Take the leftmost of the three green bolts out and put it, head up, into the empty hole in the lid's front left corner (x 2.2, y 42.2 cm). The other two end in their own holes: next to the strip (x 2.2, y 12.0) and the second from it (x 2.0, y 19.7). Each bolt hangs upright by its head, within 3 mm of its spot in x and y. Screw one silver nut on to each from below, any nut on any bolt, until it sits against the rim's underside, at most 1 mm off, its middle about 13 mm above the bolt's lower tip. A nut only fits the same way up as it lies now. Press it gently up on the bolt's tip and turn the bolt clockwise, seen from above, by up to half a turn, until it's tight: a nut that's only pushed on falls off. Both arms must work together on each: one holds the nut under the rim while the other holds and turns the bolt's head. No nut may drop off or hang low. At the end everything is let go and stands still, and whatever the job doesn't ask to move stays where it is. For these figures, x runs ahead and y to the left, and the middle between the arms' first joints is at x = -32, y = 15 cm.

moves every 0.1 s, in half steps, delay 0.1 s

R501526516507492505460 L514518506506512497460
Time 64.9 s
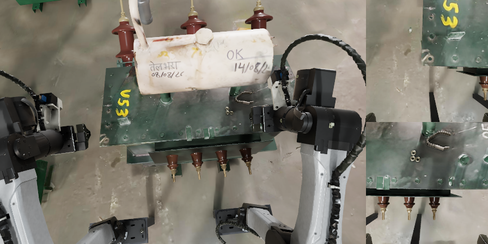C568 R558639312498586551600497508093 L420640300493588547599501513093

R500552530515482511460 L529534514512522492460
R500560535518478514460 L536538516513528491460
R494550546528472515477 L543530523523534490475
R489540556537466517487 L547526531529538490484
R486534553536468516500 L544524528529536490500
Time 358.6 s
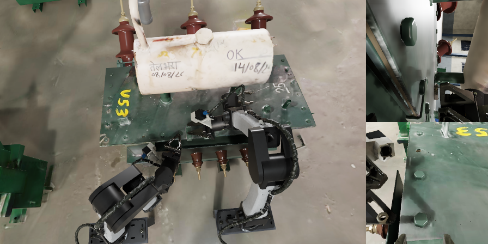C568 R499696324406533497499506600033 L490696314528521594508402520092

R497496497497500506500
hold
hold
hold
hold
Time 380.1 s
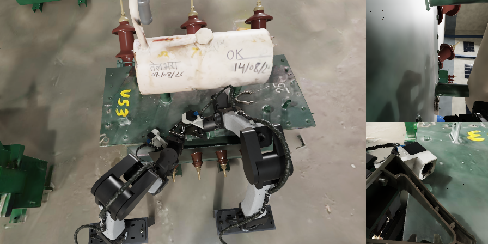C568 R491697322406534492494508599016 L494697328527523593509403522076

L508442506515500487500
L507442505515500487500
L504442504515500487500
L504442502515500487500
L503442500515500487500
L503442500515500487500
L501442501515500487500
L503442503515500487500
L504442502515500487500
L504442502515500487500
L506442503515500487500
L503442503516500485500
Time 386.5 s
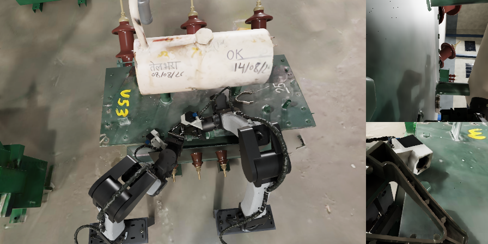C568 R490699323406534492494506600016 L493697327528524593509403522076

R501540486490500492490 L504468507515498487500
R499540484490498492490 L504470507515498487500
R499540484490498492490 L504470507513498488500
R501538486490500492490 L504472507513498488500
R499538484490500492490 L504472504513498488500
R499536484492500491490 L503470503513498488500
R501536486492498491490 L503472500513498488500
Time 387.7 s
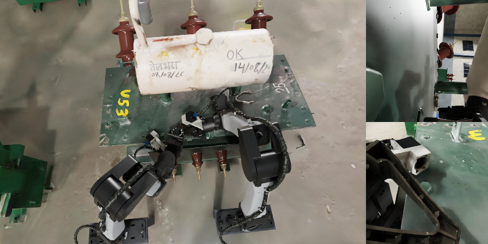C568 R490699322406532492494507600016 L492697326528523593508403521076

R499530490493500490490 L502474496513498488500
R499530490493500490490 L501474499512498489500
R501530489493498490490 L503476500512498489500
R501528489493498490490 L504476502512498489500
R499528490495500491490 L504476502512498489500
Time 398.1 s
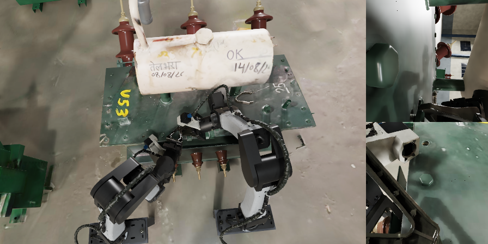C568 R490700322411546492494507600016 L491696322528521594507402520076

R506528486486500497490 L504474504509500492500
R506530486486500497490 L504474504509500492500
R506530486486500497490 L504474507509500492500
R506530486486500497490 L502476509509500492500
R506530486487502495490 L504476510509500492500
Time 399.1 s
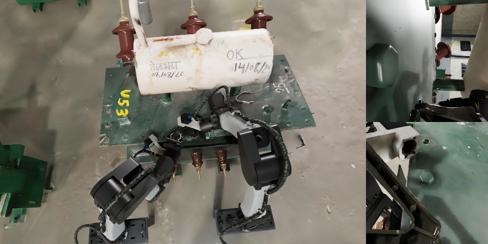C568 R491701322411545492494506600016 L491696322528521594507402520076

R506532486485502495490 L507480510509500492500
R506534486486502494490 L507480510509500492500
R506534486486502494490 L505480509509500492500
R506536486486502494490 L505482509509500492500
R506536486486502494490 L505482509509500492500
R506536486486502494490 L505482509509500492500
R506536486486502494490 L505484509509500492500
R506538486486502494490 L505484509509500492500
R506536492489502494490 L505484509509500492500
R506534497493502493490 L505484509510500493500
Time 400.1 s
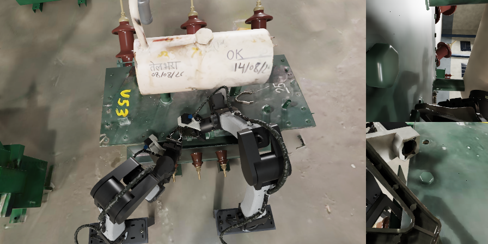C568 R491701322411544492494506600016 L491696322528521594507402520076

R506532503497502494490 L505484509510500493500
R505530509500502494490 L504484507510500493500
R505530514503502494490 L505484506510500493500
R505530517506502495490 L505484506510500493500
R505530517506502495490 L505484506509500495500
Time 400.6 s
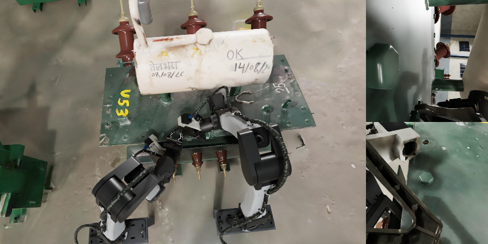C568 R491701322411544492494506600016 L492696323528520594506402519076

R504530516505502493490 L505484506509500495500
R504530516503502494490 L505484506509502495500
R504530516503502494490 L505484506509502495500
R505530517503502494490 L505482506509502495500
R504530516505502493490 L504482507509500495500
R504530516505502493490 L503482506509500495500
R504530516505502493490 L504482507509500495500
R505532517505502493490 L505482506509500495500
R505532517505502493490 L505482506509500495500
R505532517505502493490 L505482506509502495500
R505532517505502493490 L505482506509502495500
R505532517505502493490 L505482506509500495500
R505532517505502493490 L504482507509500495500
R501520507499516496490 L504482507509500495500
R499510499494530500490 L505482506509502495500
R499508501494544497490 L505482506509502495500
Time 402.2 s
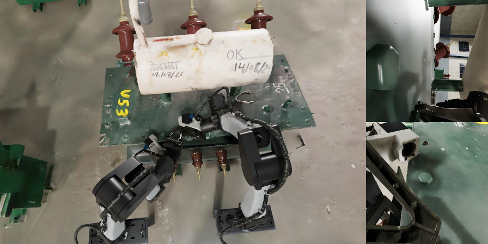C568 R491701322410543495497505600016 L491696323528520594506402519076

R500508503490552492490 L505482506509500495500
R500508506485556495490 L504482507509500495500
R500508506483558496490 L505482506509500495500
R501508504485558498490 L505484506509502495500
R501510504486558499490 L505484506509502495500
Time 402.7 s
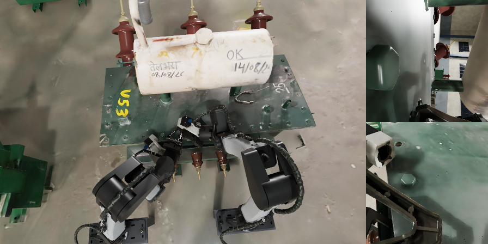C568 R491701322414546523527502596016 L491696323528520594506402519076

R501512504487558501490 L505484506509502495500
R503514503487558501490 L504484504509500495500
R503514503489542502490 L504484504509500495500
R503514500489526502490 L504484504509500495500
R501512499489512502490 L505482506509502495500
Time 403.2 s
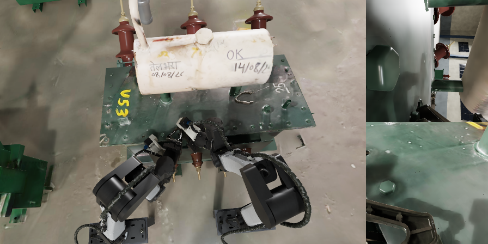C568 R492701323425547547555503583016 L491696323527520594506402519076

R501510499492508500490 L505482506509502495500
R500500500500500500490 L505484506509502495500
L505482506509502495500
L505482506509502495500
L505482506509502495500
L505482506509502495500
L505482506509502495500
L505482506509502495500
L505482506509502495500
L505480506509502495500
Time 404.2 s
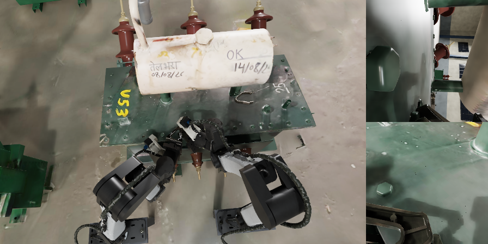C568 R492701323426547549557505582016 L491696323527519594506402519076

L505480506509502495500
L505480506509502495500
L505480506509502495500
L504480504509502495500
L503480500509502495500
L503480500509502495500
L503480500509502495500
L503478500509502495500
L503478500509502495500
L503478500509502495500
L503478500509502495500
L503478500509502495500
L504478502509502495500
L504476502507502493500
L504476502507500493500
L504476502507502493500
L504476502507502493500
R500500500499500501515 L504476502507500493500
R500500500499500501515 L504476502507500493500
R500500500499500501513 L504476502507500493500
R501500504 L504476502507500493500
R501500507 L503476503507500493500
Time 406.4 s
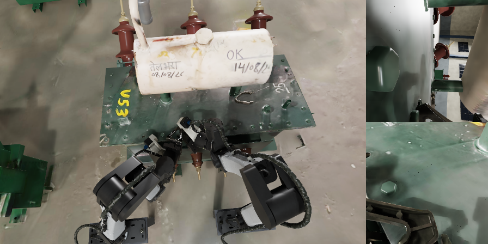C568 R492701322425547547556507583029 L491696323527519594506402518076

R501500507 L503476503507500493500
R501494507501496499508 L504476502507500493500
R501490507501486499508 L503476503507500493500
R500484508500478500505 L503476503506500495500
R497482511500474500500 L504476502506500495500
R495484510503466503509 L503478500506500495500
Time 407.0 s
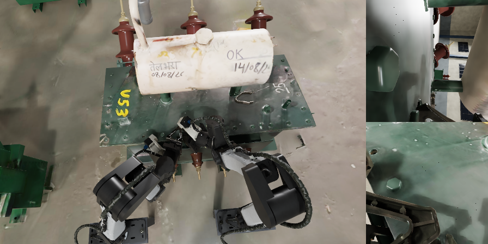C568 R492701321422548540550510586037 L491696323527519594506402518076

R494484511507458505509 L503478503506500495500
R495486513511454503505 L501478501506500495500
R495486513513452505500 L503478500506502495500
R494490511514450503500 L503478500506502495500
R494492508515448505500 L501478501506500495500
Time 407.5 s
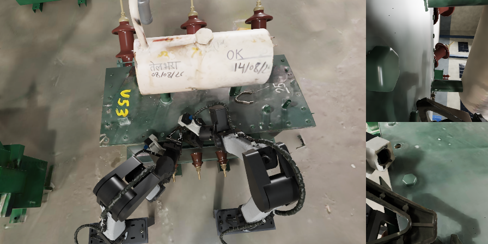C568 R491701321413547516525515596045 L491696323528519594506402518076

R495490507515448505500 L501478501506500495500
R497490503514448506500 L501480501506500495500
R503494500514462503494 L501480501506500495500
R507496499514476503494 L501480501506500495500
R507496499513488502500 L501478501506500495500
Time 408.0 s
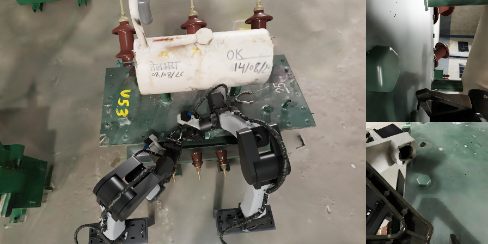C568 R490701321410544491496514599042 L491696323528519594506402518076

R502496511514494501500 L501478501506500495500
R499496520514498501460 L501480501506500495500
R500496521511500501460 L501480501506500495500
R500500506501500499482 L501480501506500495500
R500502506501500499483 L501480501507500496500
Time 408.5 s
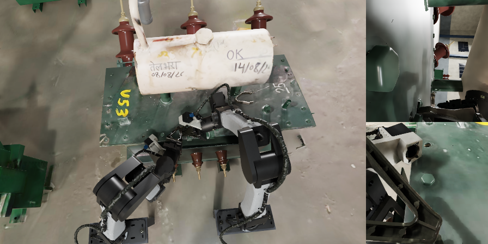C568 R491700321410543490493509599018 L491696323528519594506402518076

R500502506501500499483 L501480501506500495500
R500502506 L501480501506500495500
R501506507503514497490 L501480501506500495500
R501506507502530496490 L501480501506500495500
R500504508502542493490 L501480501506500495500
R501504510498550489490 L501480501506500495500
R501504513492554488490 L501480501506500495500
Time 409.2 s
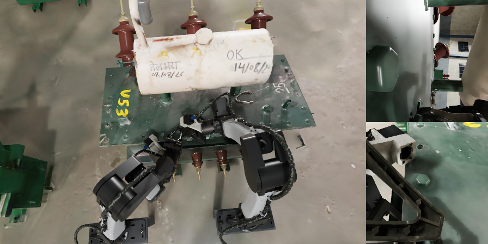C568 R491700322409541502505505600018 L491696323528519594506402518076

R501506513492556491490 L501482501506500495500
R502506511490556492490 L501482501507500496500
R504504513492558494490 L501482501507500496500
R505504512492558494490 L500482500506500495500
R505504512492558494490 L500484500506500495500
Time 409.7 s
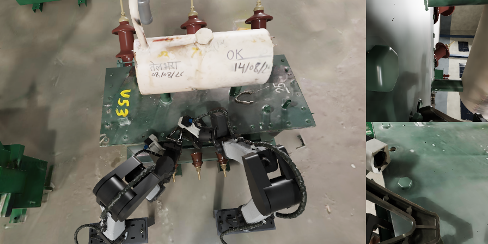C568 R491700322415545529534505594018 L491696323528519594506402519076

R508504512493558495490 L500484500506500495500
R508504512493558495490 L500484500506500495500
R509504510494544497490 L500486500507500496500
R508502509496530498490 L500486500506500495500
R508502509496518498490 L501486499507500496500
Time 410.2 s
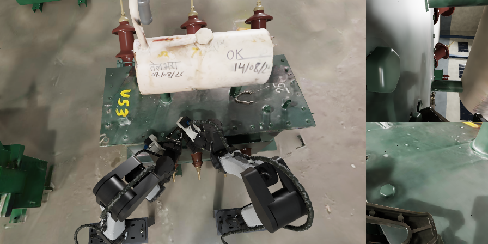C568 R492700323427547550559506581018 L491696323528519594505402519076

R507502507497514497490 L501486499507500496500
R500500500500500500490 L501488499509502498500
L501488499509500498500
L501488499509502498500
L501488499509502498500
L501488499509500498500
L501488499509502498500
L501490499509502498500
L501490499509502498500
L501490499509502498500
L500490497509500498500
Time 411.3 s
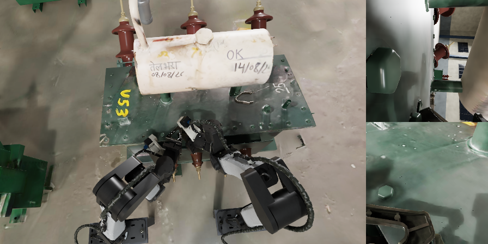C568 R492700323428547551561507579018 L491696323528519594505402519076

L500490497509500498500
L501490499509502498500
R500500500499502501514 L501490499509500498500
R500500500499502501513 L501490499509500498500
R500500500499502501511 L500490497509500498500
R498494507 L500492497509502498500
R498494507 L500492497509502498500
R498494507 L501492499509502498500
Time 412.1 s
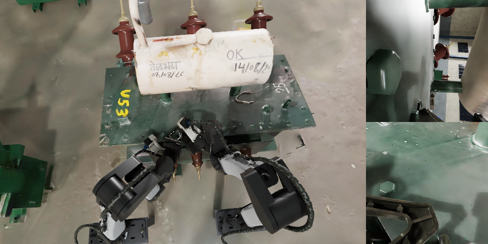C568 R492701322428548550560508580029 L491696323527519594505402519077

R498490510501492501509 L503492497509502498500
R499488511501482501509 L503492497509502498500
R499484517503474500505 L503492497509502498500
R496484520503470500500 L503492497507502496500
R493484520506464503508 L500492497509500495500
R495484518508458503508 L500492497506500495500
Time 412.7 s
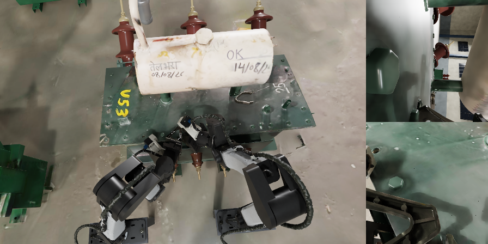C568 R492701321421549537548511587039 L491696323528519594506402518077

R495484515510454505505 L500490497506500495500
R497484514511452506500 L499490499506500495500
R495488510511450506500 L499490499506500495500
R494490508512448508500 L499490499506500495500
R495490507512446508500 L500490497506500495500
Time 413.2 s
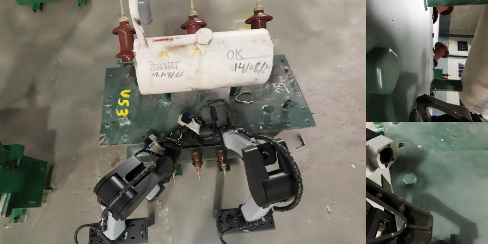C568 R491701322412547511520514597045 L491696323528519594505402518077

R498494504512446508500 L500490497506498495500
R503496500511462506494 L499488499506498495500
R506498497511478503494 L497488500506498495500
R507498496508490500500 L496488501506498495500
R505498509510496499500 L497488500506498495500
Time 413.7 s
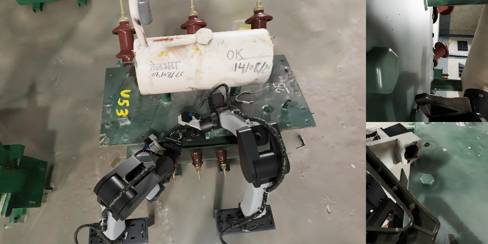C568 R490701321410542489494513599040 L491696323528519594505402518077

R503498519510500499460 L499488499506498495500
R502500523510502499460 L500486500506498495500
R502502509500502497482 L497486500506498495500
R502502509500502497482 L497486500506498495500
R502502509500502497482 L497486500506498495500
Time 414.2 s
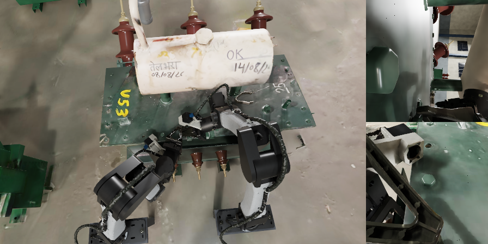C568 R491700321410542489492509599018 L491696323528519594505402518077

R501504510502516496490 L499486501506498495500
R502504511500530494490 L499484501506498495500
R504502513500544492490 L499484501506498495500
R504502516495552488490 L499484501506498495500
R504502516492556488490 L499484501506498495500
R506506516491558490490 L500484500506498495500
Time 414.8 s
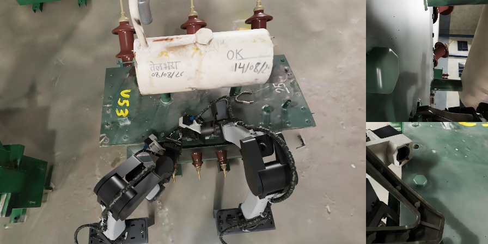C568 R491701322409542506509504599018 L491696323528519594505402518077

R506506516490560492490 L500484500506498495500
R508506517489562494490 L499484501506498495500
R509504516487562495490 L499482501506500495500
R509504516487562495490 L499482501506500495500
R511504515489562497490 L499482501506500495500
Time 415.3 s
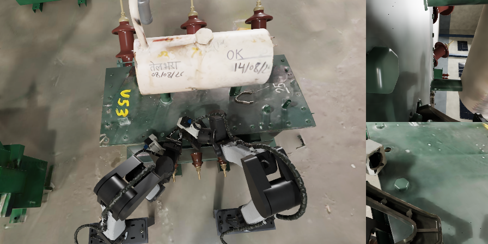C568 R491701323417545533539504592018 L491696323528519594505402518077

R513504515492562497490 L500482500506498495500
R512504513493548498490 L501480501506498495500
R512504513492534500490 L501480501506498495500
R512504510494522500490 L499482501507500496500
R512504510496516498490 L500482503507500496500
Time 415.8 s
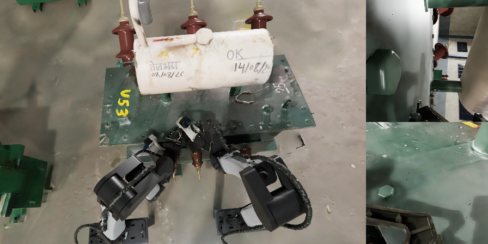C568 R491701323427547550559506580018 L491696323528519594505402518077

R500500500500500500490 L501482501507500496500
L503482500507500496500
L503482500507500496500
L501482501507500496500
L501480501507500496500
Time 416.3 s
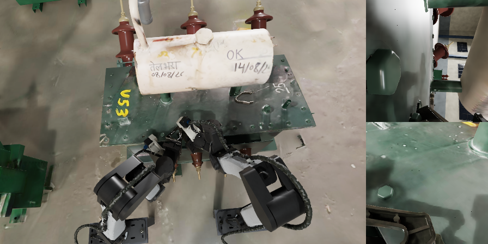C568 R492701323427547551560507580018 L491696323528519594505402518077

L500480503507500496500
L501480501507500496500
L501480501507500496500
L503480500507500496500
L501480501507500496500
L501480501507500496500
L500480503507500496500
L501480501507500496500
L501478501507500496500
L503478500507500496500
L501478501507500496500
L501478501507500496500
L500478503507500496500
L501478501507500496500
L501478501507500496500
L504478502507500496500
L501478501507500496500
L501478501507500496500
L501478501507500496500
L501478501507500496500
L501478501507500496500
L500476503507500496500
L501478501507500496500
L501478501507500496500
R501500501500502500514 L501478501506500497500
R501498501500502500512 L501478501507500496500
R501498501500502500511 L501478501506500497500
R494494500 L503478503507500496500
R494494500 L500478503507500496500
R494494500 L500478503507500496500
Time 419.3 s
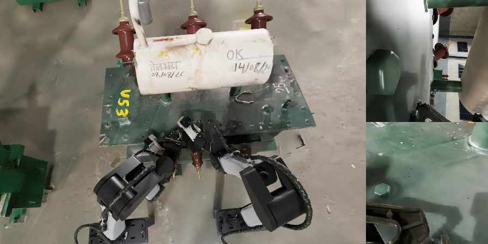C568 R492701323428548551561507579029 L491696323528519594505402518077

R496488501501488501509 L501478501507500496500
R494486503501480501509 L504478502507500496500
R493480504501470501505 L504478502507500496500
R491478505503466503500 L503478503506500495500
R489480502505456506508 L503478503506500495500
R487480504508450509508 L503478503506500495500
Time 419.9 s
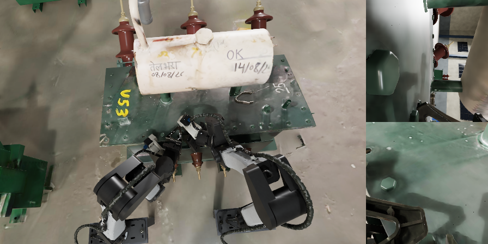C568 R493701322424551539551510585039 L491696323528519594506402518077

R487482504511446512505 L501478501506500495500
R489482502512444510500 L500478503506500495500
R489484499514442512500 L500478503506500495500
R487486498514440512500 L503478503506500495500
R489486497512440513500 L504478502506500495500
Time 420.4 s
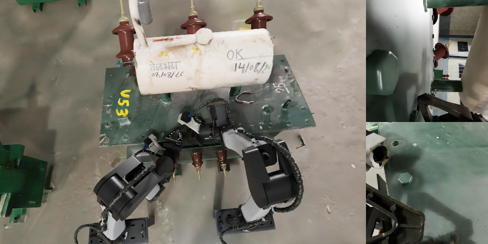C568 R492701323414549513522514596045 L491696323528519594506402518077

R492490494512440513500 L504478502506500495500
R498492491514458512494 L501478501506500495500
R502498490512474510494 L500478503506500495500
R502498490511486509500 L500478503506500495500
R498498504512492508500 L501478501505500493500
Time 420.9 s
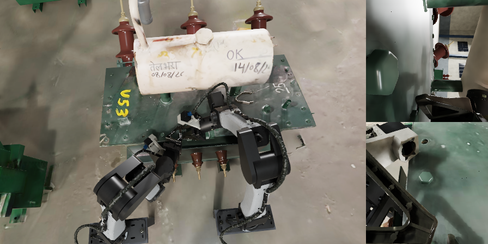C568 R491701321411545490495514599040 L491696323528519594506402518077

R497498514511496506460 L504478502505500493500
R496502520511498506460 L504478502505500493500
R497502506503500506482 L501480501505500493500
R497502506504500504484 L501480501505500493500
R497502506504500504484 L501480501505500493500
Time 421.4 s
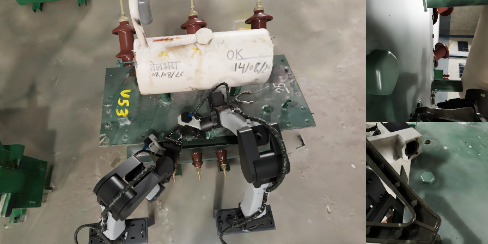C568 R491701322411545489493510599016 L491696323528519594506402518077

R496502504504500504484 L501480501505500493500
R497506506503514503490 L501480501505500493500
R497506506503528503490 L501480501505500493500
R498504510504542499490 L501480501505500493500
R499504511500548494490 L501482501505500493500
R499504511496552493490 L501482501507500493500
R499504511492554494490 L503482500507500493500
